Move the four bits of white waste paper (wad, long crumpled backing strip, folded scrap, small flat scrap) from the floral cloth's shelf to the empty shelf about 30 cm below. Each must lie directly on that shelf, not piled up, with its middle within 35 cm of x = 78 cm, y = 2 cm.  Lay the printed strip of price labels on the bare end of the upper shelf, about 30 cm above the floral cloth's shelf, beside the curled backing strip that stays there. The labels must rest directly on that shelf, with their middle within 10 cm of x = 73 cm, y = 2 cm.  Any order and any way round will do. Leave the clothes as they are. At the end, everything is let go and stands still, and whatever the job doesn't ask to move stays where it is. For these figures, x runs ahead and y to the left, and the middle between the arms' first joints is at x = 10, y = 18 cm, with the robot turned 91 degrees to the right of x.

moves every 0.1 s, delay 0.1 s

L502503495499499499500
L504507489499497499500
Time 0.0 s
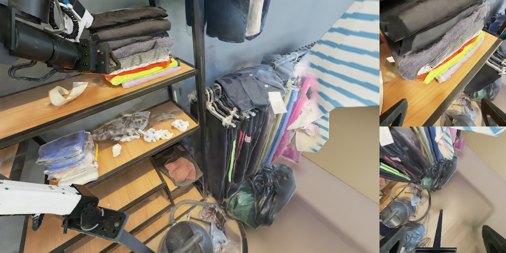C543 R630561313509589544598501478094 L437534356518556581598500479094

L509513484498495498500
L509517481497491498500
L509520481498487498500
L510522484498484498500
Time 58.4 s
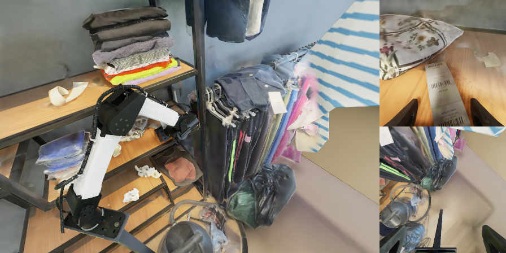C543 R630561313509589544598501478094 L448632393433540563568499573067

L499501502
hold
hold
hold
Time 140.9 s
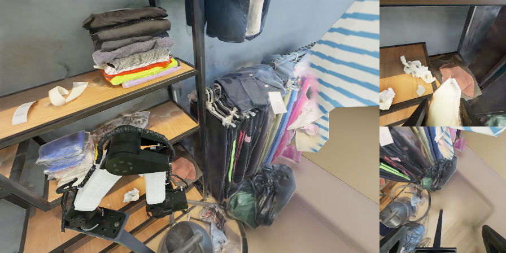C543 R630561313509589544598501478094 L449664342476541588595490531040

L451565514493479502500
L448563514493478503500
L443559514492477504500
L440557514491477504500
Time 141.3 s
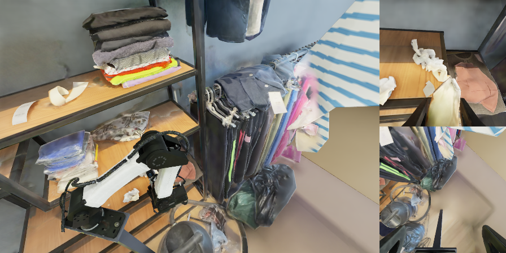C543 R630561313509589544598501478094 L439682348460544580585487550040

L438551511490478505500
L440547508489480506500
L448540503488484506500
L455535499488488507500
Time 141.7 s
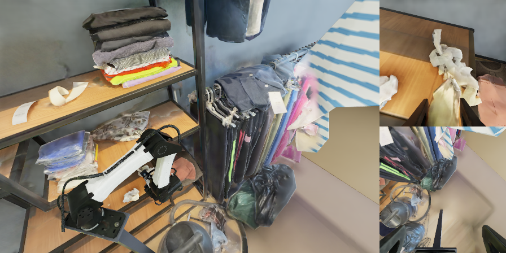C543 R630561313509589544598501478094 L424696357441547566568485572040

L466527492488494507500
L475521487488498507500
L480515483488501507500
L483512482489501507500
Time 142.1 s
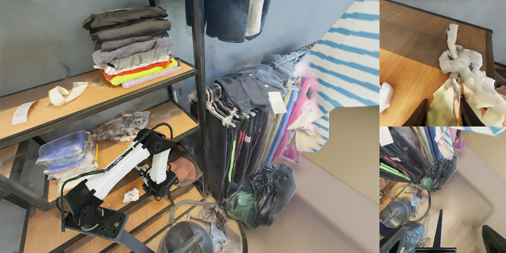C543 R630561313509589544598501478094 L418702361436548560561485578040

L483511481489501507500
L483511481489501507500
L482511480489501507500
L482511480489501507500
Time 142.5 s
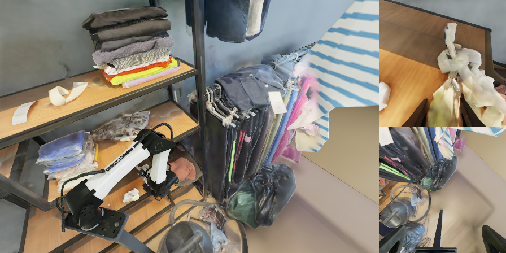C543 R630561313509589544598501478094 L418703360436548560562486577040

L484509482490500506500
L488504488493500505500
L492501492495500504500
L493500493496500503500
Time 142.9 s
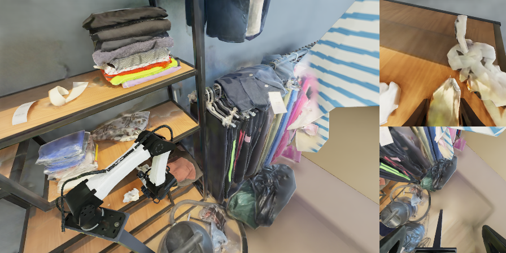C543 R630561313509589544598501478094 L416705358435549558563492577040

L494500493497500503500
L496500495
L498500498
hold
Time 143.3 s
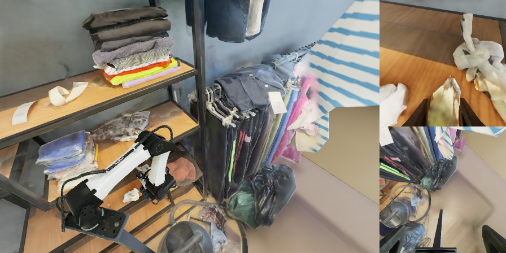C543 R630561313509589544598501478094 L414705356434550556563497577040

L501499501
L501499502
L501499502
L501499501
L501499501
L501499502
L501499502
L501499502
L501499501
L501499501
L501499501
L501499501501500499514
L501499501501499499514
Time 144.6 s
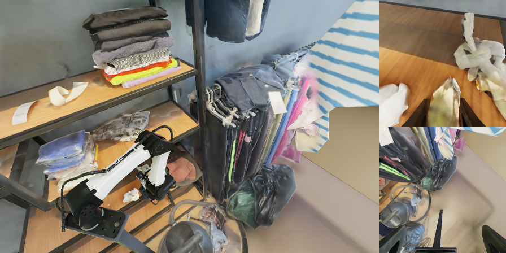C543 R630561313509589544598501478094 L414705356434550556563497577044

L501499501501500499509
hold
hold
hold
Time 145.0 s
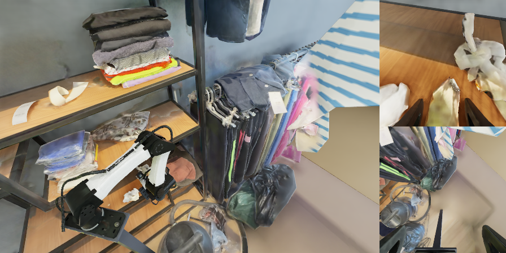C543 R630561313509589544598501478094 L414705356434550556563497578053

L502492500
L504485498
L511477495500502499500
L522470495500504497500
L532468492498508496500
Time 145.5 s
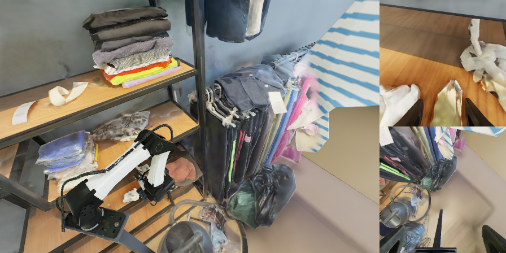C543 R630561313509589544598501478094 L414701353434550556564498577053

L535470485496509495500
L534475479494510495521
L533479476492510495521
L527483478492509495531
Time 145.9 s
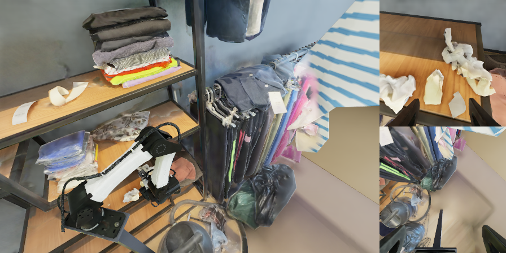C543 R630561313509589544598501478094 L426691349445552565574496567073

L523486481492507496521
L514492487494504497511
L508497491495501498500
L503500494495499499500
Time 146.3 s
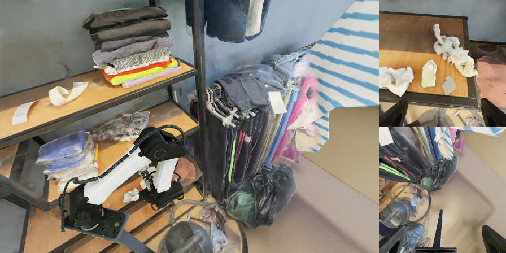C543 R630561313509589544598501478094 L432687345451556567579496562094

L502500495496499499500
L503499496496500499500
L503499497496500499500
L503499498497500499500
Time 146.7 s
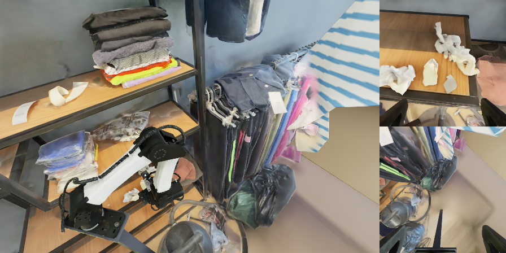C543 R630561313509589544598501478094 L431687344450557565578497562094

L503499498
hold
hold
hold
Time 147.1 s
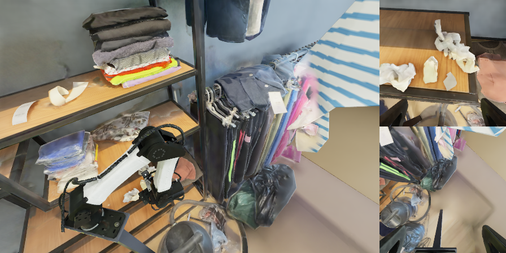C543 R630561313509589544598501478094 L432687344451559564578498562094

hold
hold
hold
hold
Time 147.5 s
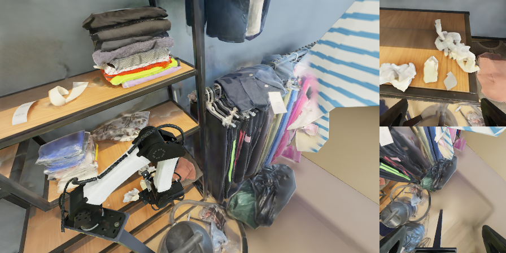C543 R630561313509589544598501478094 L432687344451559564578498562094

hold
hold
hold
hold
